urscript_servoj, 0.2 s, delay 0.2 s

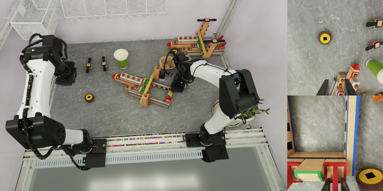R joints 19 93 59 -47 -9 -45, 281 -174 64, 9 21 -97, 91 -42 -1, 15. L joints 5 77 82 -79 0 -80, 269 324 235, 28 3 -96, 96 -10 27, 21. Camera -163 7 844, 47 -1 -88, -6 -100 -2
servoj([0.3383, 1.6218, 1.0268, -0.8166, -0.1616, -0.7845]) # right
rq_move(214) # right
servoj([0.0917, 1.3425, 1.4394, -1.3753, 0.0050, -1.3892]) # left
rq_move(198) # left

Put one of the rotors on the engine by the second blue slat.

servoj([0.3083, 1.5605, 1.0995, -0.9470, -0.1524, -0.8032]) # right
rq_move(215) # right
servoj([0.0179, 1.4448, 1.6123, -1.3768, 0.0290, -1.3280]) # left
rq_move(111) # left
